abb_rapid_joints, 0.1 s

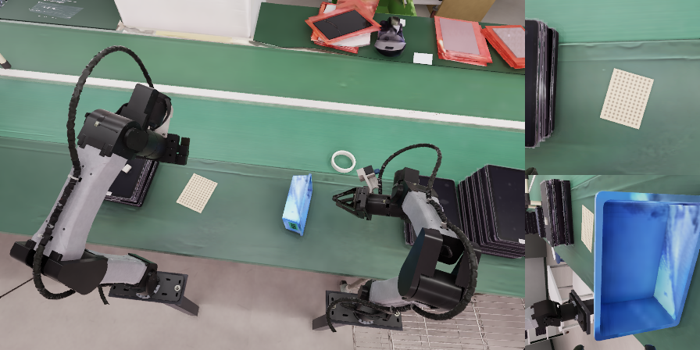R joints -12 86 50 -51 -63 -5, 269 -213 140, 21 87 -45, 3 -46 -89, 35. L joints -17 78 98 -84 -8 -13, 277 251 305, 46 1 -89, -2 -100 -2, 93. Camera -120 -15 931, 49 3 -87, 10 -99 2
T_ROB_R: MoveAbsJ [-12.1,86.2,49.8,-50.7,-63.5,-4.6], vmax, fine, tool0;
T_ROB_R: g_MoveTo 35.0;
T_ROB_L: MoveAbsJ [-16.6,78.4,98.2,-83.6,-8.3,-13.3], vmax, fine, tool0;
T_ROB_L: g_MoveTo 93.2;

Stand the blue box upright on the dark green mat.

T_ROB_R: MoveAbsJ [-10.9,88.8,48.0,-48.2,-69.4,-3.6], vmax, fine, tool0;
T_ROB_R: g_MoveTo 34.0;
